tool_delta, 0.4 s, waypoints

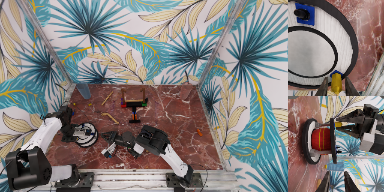R -240 821 338, -96 0 27, 0 -100 0, 26. L -399 809 314, 0 100 -1, 6 -1 -100, 28. Camera 911, 2 78 63, 100 -2 0

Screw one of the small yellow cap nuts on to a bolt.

R500500500500500500501 L500499495500500499501
